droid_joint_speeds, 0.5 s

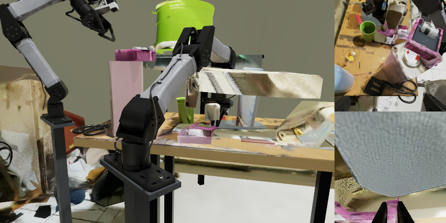R joints 16 147 134 -92 3 -5, 414 -200 22, -26 -11 -96, 35 -94 1, 14. L joints -26 60 89 -78 27 12, 171 149 345, 34 -65 -68, -77 -61 19, 92. Camera -265 -733 238, 63 75 -20, 77 -64 1

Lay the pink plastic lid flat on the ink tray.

[0.00, 0.00, 0.01, 0.00, 0.00, 0.00, 1.00, 0.00, 0.00, 0.00, 0.00, 0.00, 0.00, 0.00]
